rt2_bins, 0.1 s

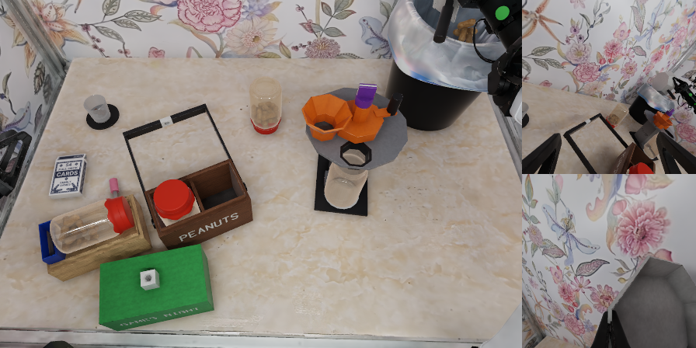R 586 -292 400, 88 38 28, 46 -81 -36, 3. L 323 392 261, 86 -51 7, -46 -70 55, 92. Camera 3 -1 710, 51 3 -86, 3 -100 -2

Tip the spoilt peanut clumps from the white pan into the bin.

0 126 125 131 134 121 126 255 128 128 128 128 128 128 10
